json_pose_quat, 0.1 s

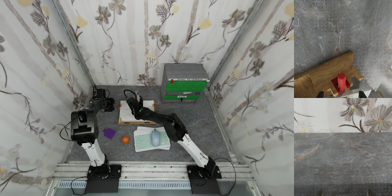R 512 131 103, 94 2 -34, 2 -100 -1, 44. L 451 309 82, 51 -27 -82, 85 2 53, 35. Camera -107 61 878, 63 -1 -78, 0 -100 2
{"right": {"position": [0.512, 0.131, 0.103], "rotation": [0.010, -0.819, -0.003, -0.574], "gripper": 0.044}, "left": {"position": [0.451, 0.309, 0.082], "rotation": [0.286, 0.693, 0.654, 0.101], "gripper": 0.035}}

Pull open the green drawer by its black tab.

{"right": {"position": [0.511, 0.130, 0.103], "rotation": [0.004, -0.819, -0.003, -0.574], "gripper": 0.045}}
